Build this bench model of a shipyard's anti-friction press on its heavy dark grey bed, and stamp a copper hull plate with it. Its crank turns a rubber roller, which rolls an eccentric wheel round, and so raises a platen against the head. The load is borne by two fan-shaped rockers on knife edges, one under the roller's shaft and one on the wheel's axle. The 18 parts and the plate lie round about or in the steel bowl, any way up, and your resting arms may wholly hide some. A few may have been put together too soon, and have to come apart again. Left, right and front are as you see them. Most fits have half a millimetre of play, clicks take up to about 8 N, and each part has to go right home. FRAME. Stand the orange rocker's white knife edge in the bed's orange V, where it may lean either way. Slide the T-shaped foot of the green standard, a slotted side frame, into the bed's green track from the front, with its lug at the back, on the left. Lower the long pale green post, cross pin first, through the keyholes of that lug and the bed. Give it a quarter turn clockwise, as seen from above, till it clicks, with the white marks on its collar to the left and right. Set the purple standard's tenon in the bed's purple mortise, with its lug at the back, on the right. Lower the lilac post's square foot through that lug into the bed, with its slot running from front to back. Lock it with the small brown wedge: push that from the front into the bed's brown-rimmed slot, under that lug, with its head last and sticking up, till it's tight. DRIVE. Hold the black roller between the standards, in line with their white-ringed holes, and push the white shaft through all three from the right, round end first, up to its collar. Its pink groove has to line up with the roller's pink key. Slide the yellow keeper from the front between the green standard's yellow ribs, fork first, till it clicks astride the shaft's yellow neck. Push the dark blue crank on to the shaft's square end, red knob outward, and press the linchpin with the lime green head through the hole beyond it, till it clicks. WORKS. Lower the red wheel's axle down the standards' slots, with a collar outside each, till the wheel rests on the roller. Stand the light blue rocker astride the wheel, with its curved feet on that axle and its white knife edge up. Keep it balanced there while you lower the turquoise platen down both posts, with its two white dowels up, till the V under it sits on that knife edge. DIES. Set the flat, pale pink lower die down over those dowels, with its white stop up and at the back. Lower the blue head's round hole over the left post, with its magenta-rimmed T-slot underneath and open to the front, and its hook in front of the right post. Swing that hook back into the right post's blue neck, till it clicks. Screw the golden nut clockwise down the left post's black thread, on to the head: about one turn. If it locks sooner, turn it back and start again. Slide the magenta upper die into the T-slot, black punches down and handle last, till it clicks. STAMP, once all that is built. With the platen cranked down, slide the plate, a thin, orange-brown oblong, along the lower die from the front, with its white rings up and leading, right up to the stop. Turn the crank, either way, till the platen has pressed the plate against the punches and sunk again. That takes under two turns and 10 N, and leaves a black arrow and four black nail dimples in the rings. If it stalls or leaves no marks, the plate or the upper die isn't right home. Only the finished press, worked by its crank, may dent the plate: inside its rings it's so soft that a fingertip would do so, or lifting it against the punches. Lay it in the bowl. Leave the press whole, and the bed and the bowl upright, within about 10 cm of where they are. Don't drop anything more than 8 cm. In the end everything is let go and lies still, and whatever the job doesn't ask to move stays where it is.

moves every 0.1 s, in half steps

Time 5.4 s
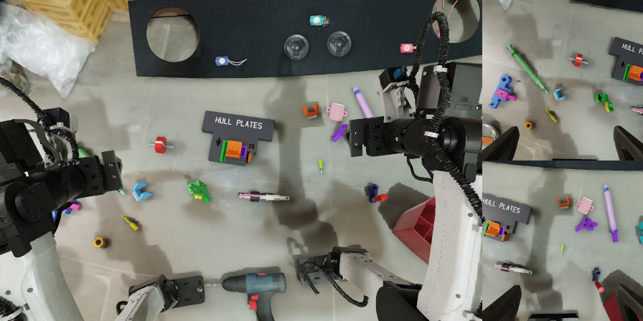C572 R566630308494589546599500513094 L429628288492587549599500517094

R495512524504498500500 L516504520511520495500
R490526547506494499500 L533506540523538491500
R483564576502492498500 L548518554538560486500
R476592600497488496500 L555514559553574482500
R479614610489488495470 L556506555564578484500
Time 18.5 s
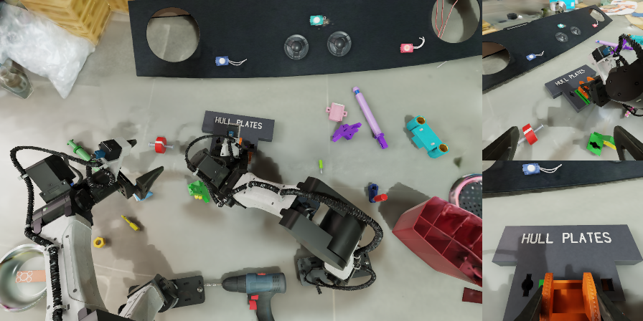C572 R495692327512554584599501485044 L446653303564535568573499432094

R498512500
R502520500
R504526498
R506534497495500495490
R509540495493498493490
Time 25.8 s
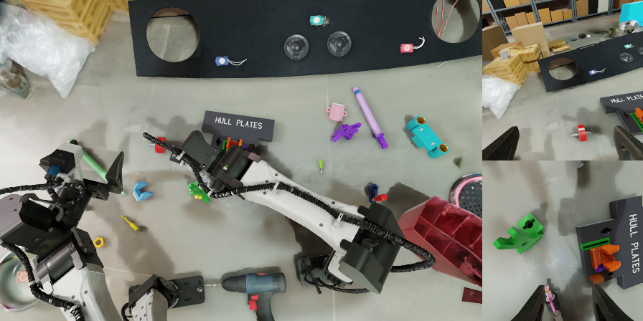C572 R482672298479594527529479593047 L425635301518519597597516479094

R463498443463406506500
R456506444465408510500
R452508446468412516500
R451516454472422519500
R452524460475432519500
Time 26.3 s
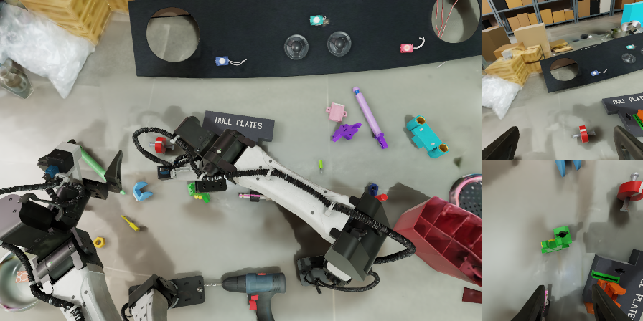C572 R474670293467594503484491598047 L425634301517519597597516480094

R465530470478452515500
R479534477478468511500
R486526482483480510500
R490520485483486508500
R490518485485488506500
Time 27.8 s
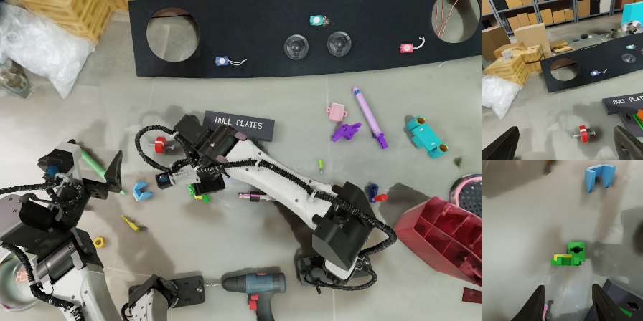C572 R471675290463592487467500594047 L425634301517519597597516480094

hold
hold
hold
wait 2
R488510503502500504500
R473522503503500506500
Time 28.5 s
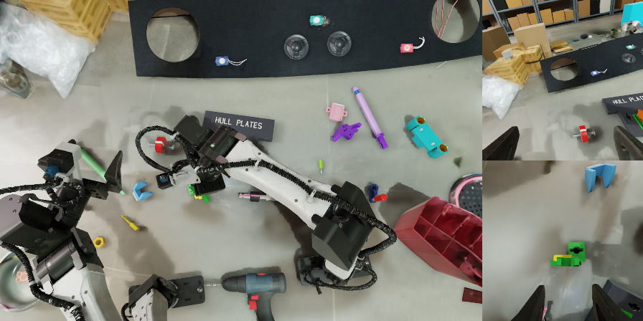C572 R471676290463592488467499594047 L425634301517519597597516480094

R472530501
R472534499
R474540495498502500500
R477544493
R483544492497502496500
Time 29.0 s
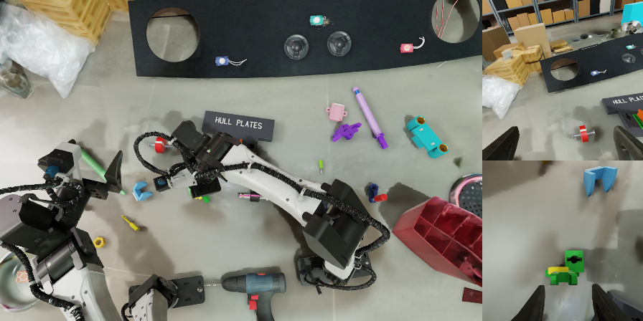C572 R467681290461591488466497594047 L425634301517519597597516480094

R489540489497502496500
R491530491
R495520495
R494514497
R496514498
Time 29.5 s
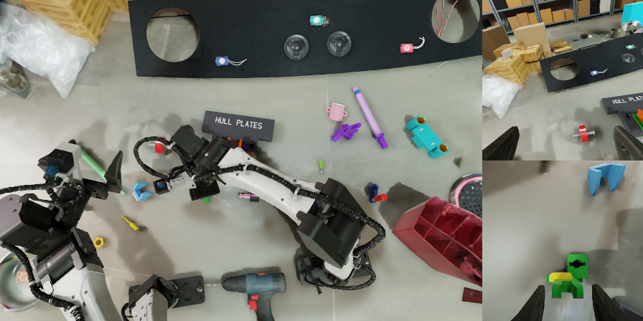C572 R467684289461591488466498594047 L425634301517519597597515480094

R496514498
R497514496
R498512496
R498508498
hold
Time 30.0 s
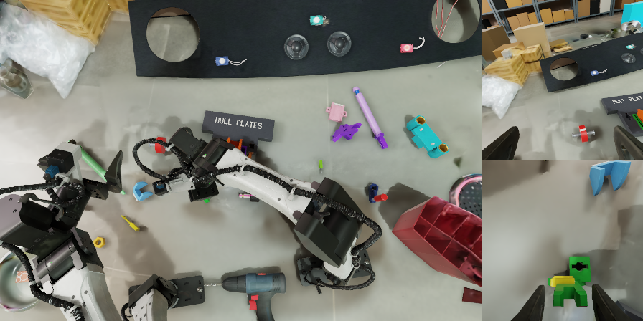C572 R466685288462592487467500594047 L425634301517519597597515480094

hold
hold
R502502502500500498460
R502500502500500498460
R502500502502500498474
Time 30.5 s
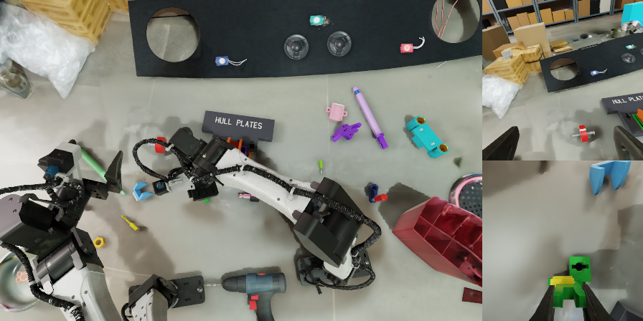C572 R466686288462592487467500594027 L425634301517519597597515480094

R502500502500500498474
R502500502500500498474
R506492497498500496490
R513482494497500494490
R513460494497500494490
R511438493
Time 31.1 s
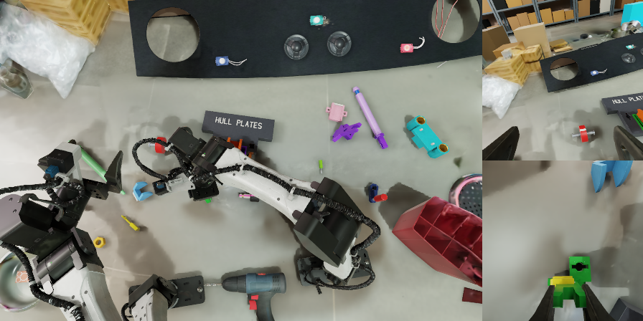C572 R467684288464592487467501595027 L425634301517519597597515480094

R500428500502498500490
R496430503503498504490
R500450500
R505466495
R507476495
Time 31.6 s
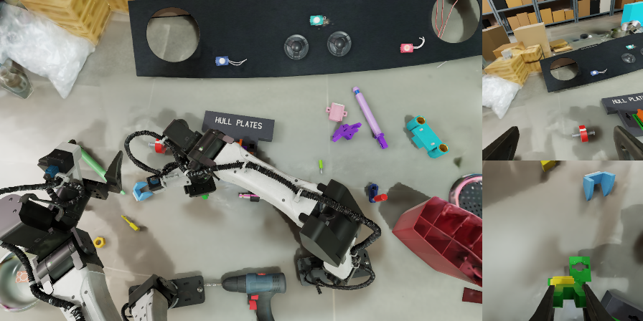C572 R466677289464592488467500595027 L425634301517519597597515480094

R504476497
R502476496
R500476498
R500476498
R498478498
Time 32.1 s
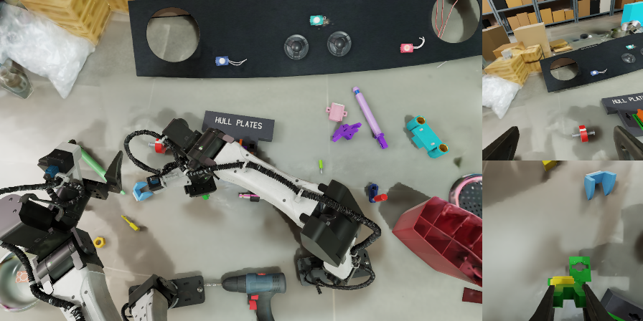C572 R466676289464592487467500595027 L425634301517519597597515480094

R500484498
R500486498
R500486498
R498486500
R498486500
R498488500
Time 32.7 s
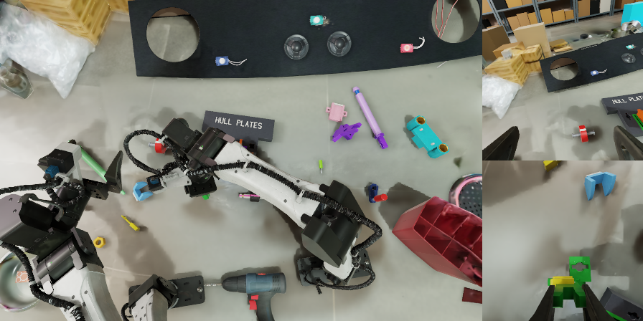C572 R466675289464592487467500594027 L425634301517519597597515480094

R498490500
R498496500
hold
hold
hold
R496486514500512514490 L531528496490518501500
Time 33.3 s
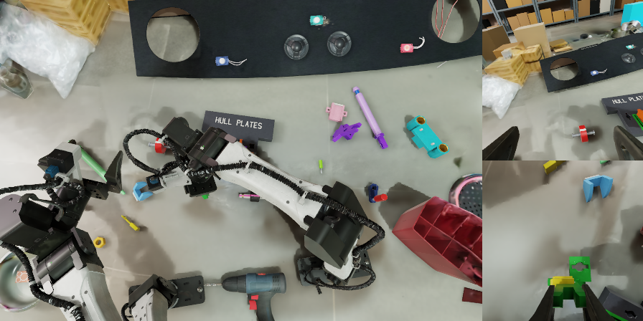C572 R466674289463592488467499594027 L425635301517519597597515480094

R494470530503524527490 L561556491478536501500
R513476546501542540490 L588574493470560498500
R525488559500556552490 L603576496466576494500
R546518568493562554490 L594558503477576491500
R548532568491562553490 L586542506487570490500
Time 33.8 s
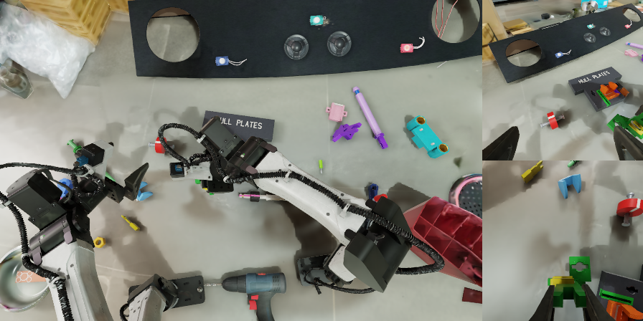C572 R475673293447585499489495599027 L436648302544535582587505451094

R538536565493550541490 L568528506495552491500
R531530562494540532490 L551518510499536492500
R511514558497524522490 L532500506505522495500
R506508547496512514490 L520488504507514495500
R499504538499506510490 L512484503506510497500
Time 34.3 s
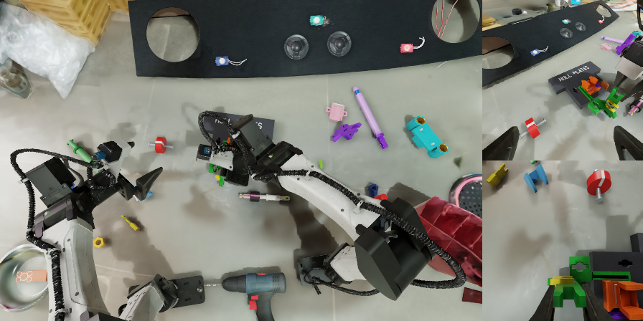C572 R485679302438578509513499599027 L444655303561537570576500435094

R494506535497504508490 L510484503504510497500
R490508529499504506490 L510484503504510497500
R489512523499502506490 L510484503505508495500
R492518515 L510488501502506496500
R492520515 L508492501502504496500
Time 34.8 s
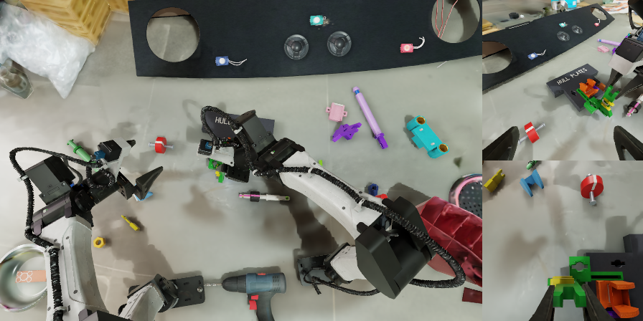C572 R484677304437577510515499599027 L445653303564535569573500432094

R492518515 L504496500
R492518515
R494516515
R495508511
R495502505
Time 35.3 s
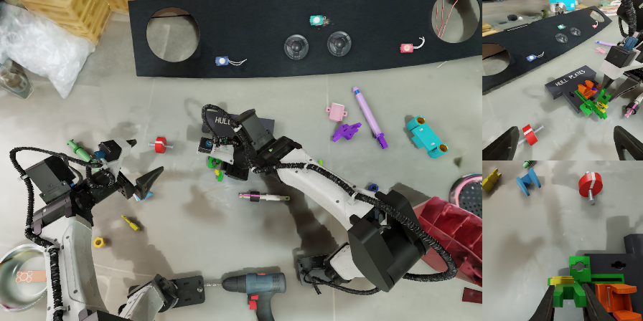C572 R484680306436576510515500599027 L446653303565534568573500431094

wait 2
R500504498
R502504496
R502504496
R502504496
R502504496
R502504496
R502504496
R502504496
R502504496
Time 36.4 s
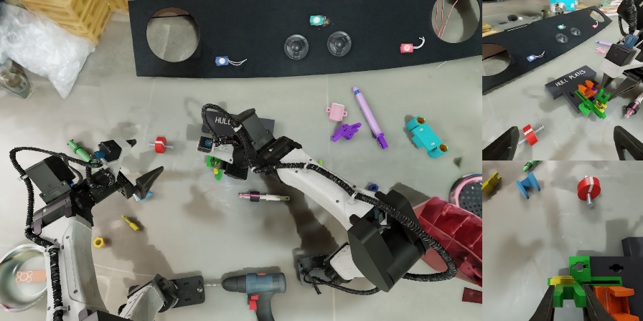C572 R483679307435575511515499599027 L446652303564534568573500431094

R502504498
R502504498
R502504498
R502504496
R502504498
R502504498
R502504498
R502504498
R502504498
R504504498
R504504498496500498490
R504504500
R505502505
R503498506
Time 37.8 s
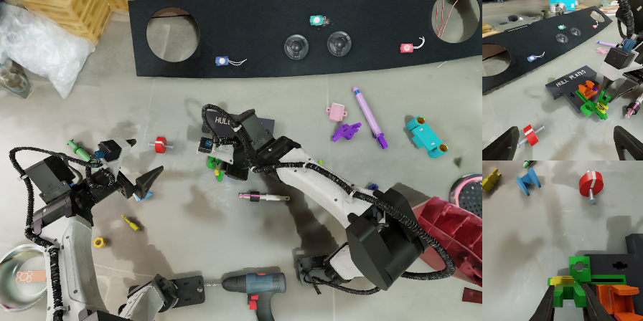C572 R484681306436576509515501599027 L446652303564534569573500432094

R501494506
R499494506
R499494506
R500494504
R500494504
R500494504
R500494504
R500494504
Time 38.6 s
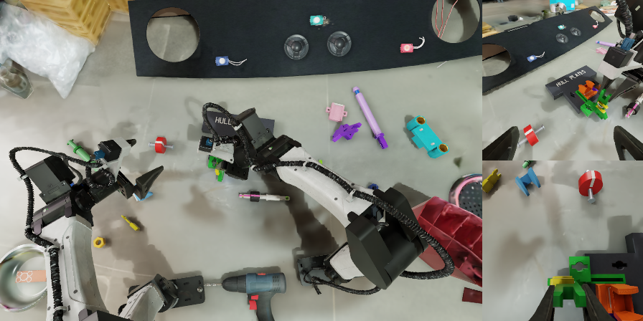C572 R484681306436576509515502599027 L446652303564534569573500432094

R500496504
R498496504
R498496502
R498496502
R498496502
R498496502
R498496502
R498496502
R498496502
R498496502
R498496502
R498496502
R498496502
R498496502
R498496502
R498496502
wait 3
R498496500
R494494499504500502490
R494494499
R498494502
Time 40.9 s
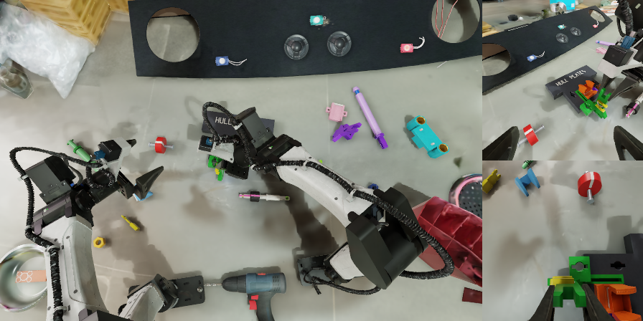C572 R484680307436576509515501599027 L446653303564534569573500432094

R498496500
R498496500
R498496500
R498496500
hold
hold
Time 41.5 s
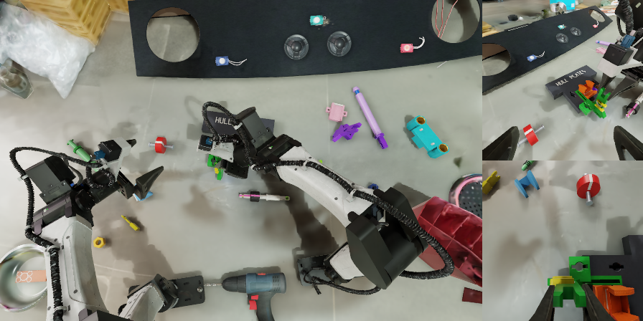C572 R484680307435575510515500599027 L446653303564534569573500432094

hold
R502498496
R502500496
R502500496
R504500498
R504502498
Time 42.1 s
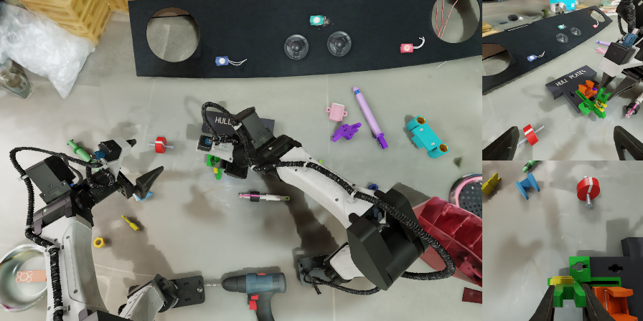C572 R483679307435575510515499599027 L446653303564534569573500432094

R504504498
R504506498
R504506498
R502504498
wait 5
R504504502
R505506507
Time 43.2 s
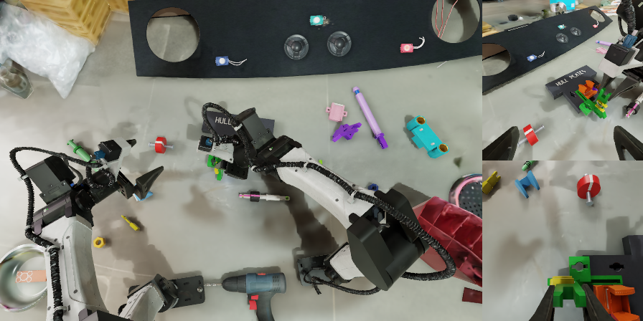C572 R484680307435575510515500599027 L446653303564534569573500432094

R505506509
R503506508
R503506510
R502506514
R504506517
R502506518
R502506520
R500506520
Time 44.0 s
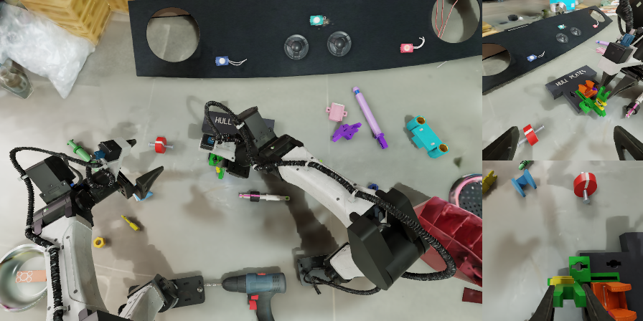C572 R485680308435576511517500599027 L446653303564534569573500432094

R497506522
R495506522
R493506523500496498490
R495504526
R497504528
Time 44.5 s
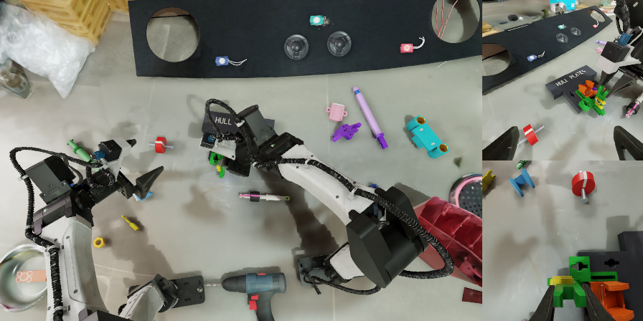C572 R485680309436576511517501599027 L446653303564534569573500432094

R496504530
R498504534504496500490
R498502536506498501490
R498502534506498501490
R498502534508498499490
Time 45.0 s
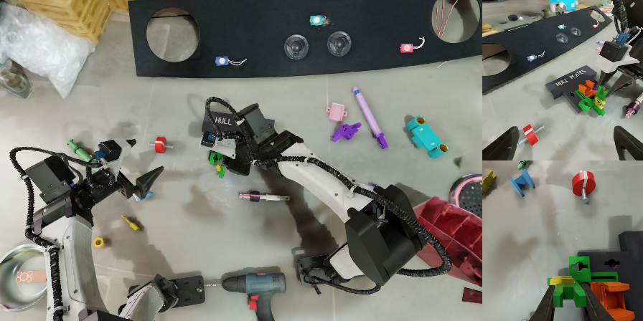C572 R485680309435576509517502599027 L446653303564534569573500432094

R498502534508498499490
R498502534508498499490
R498502534508498499490
R498500532508498499490
R501498528508500499490
R502498516506502501490
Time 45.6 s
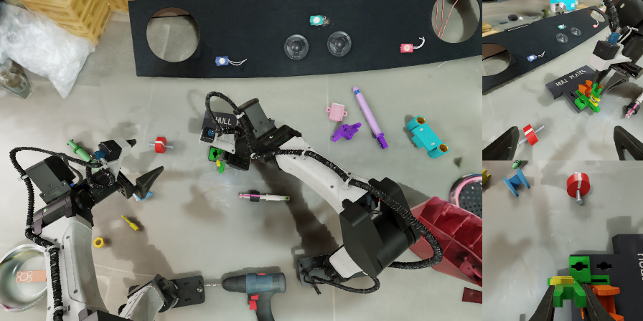C572 R485681313435576510515500599027 L446653303564534569573500432094

R500498504
hold
R498498498
R498498498
R498498498
R498498498
R498498498
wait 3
R498498496
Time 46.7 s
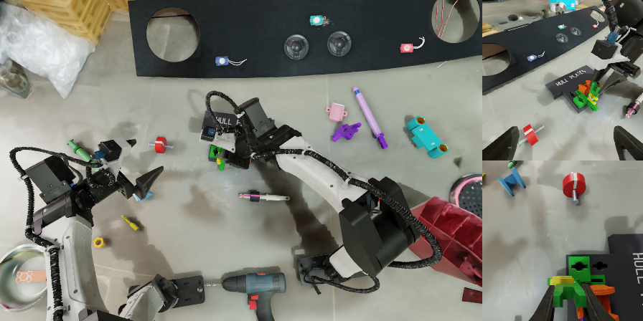C572 R485681314436576512516498599027 L446653303564534569573500432094

R499498494
R499498492
R499498492
R499498492
R499498492
R501500494
R500500496
R500500496498498500520
R501500494498498500520
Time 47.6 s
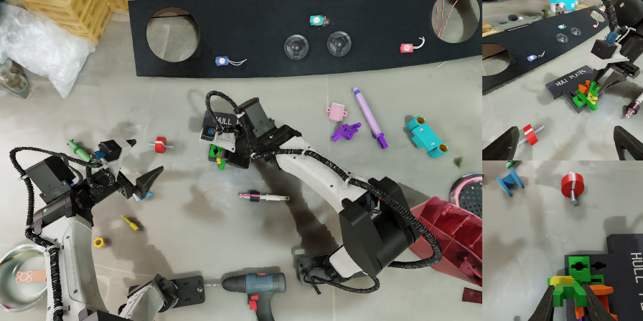C572 R485680315436575513517497599036 L446653303564534569573500432094

R501500494498498500518
R503502492
R503508490
R503508490494498497500
R524504483493500491500
R543500475490500485500
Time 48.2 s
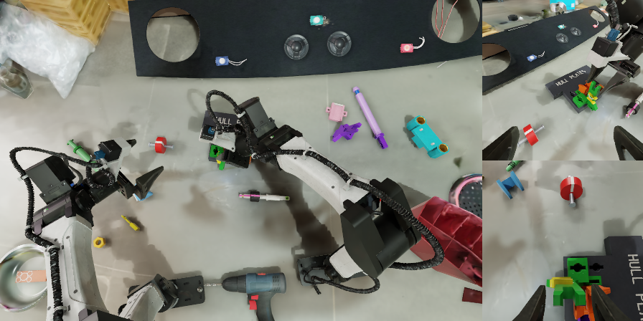C572 R485679315435575513517497599045 L446653303564534569573500432094

R575488467498506468500
R601478462510510451500
R588494454526504433460
R569520448538498420460
R537556444541488412476
